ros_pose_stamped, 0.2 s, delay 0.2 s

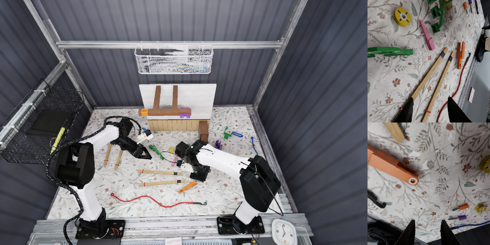R 200 -152 90, 6 -24 -97, 91 -38 15, 30. L 305 122 99, -18 -69 -70, -60 -49 63, 40. Camera -131 -53 891, 64 -2 -77, -2 -100 0
right_pose: {position: {x: 0.2003, y: -0.1524, z: 0.0904}, orientation: {x: 0.830, y: 0.545, z: -0.038, w: 0.117}}
right_gripper: {position: 0.0305}
left_pose: {position: {x: 0.3050, y: 0.1221, z: 0.0986}, orientation: {x: 0.862, y: -0.329, z: 0.041, w: 0.383}}
left_gripper: {position: 0.0403}

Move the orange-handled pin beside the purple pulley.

right_pose: {position: {x: 0.2306, y: -0.2037, z: 0.0971}, orientation: {x: 0.953, y: 0.296, z: 0.032, w: 0.058}}
left_pose: {position: {x: 0.3050, y: 0.1221, z: 0.0986}, orientation: {x: 0.862, y: -0.329, z: 0.042, w: 0.382}}
left_gripper: {position: 0.0409}
